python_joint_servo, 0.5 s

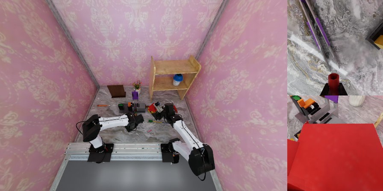R joints 15 58 37 -21 -23 -16, 275 -166 162, 55 54 -63, 67 -74 -6, 76. L joints -62 100 66 -57 -10 -102, 161 57 59, 12 9 -99, 63 -78 1, 13. Camera -111 -54 898, 62 0 -79, 0 -100 0
right.servo_j([0.258, 1.008, 0.639, -0.364, -0.398, -0.275])
right.gripper.move(0.076)
left.servo_j([-1.084, 1.749, 1.153, -1.003, -0.167, -1.777])
left.gripper.move(0.013)

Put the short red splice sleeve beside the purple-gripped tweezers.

right.servo_j([0.194, 1.067, 0.807, -0.336, -0.226, -0.136])
right.gripper.move(0.065)
left.servo_j([-1.176, 1.977, 1.374, -1.009, -0.181, -1.792])
left.gripper.move(0.008)
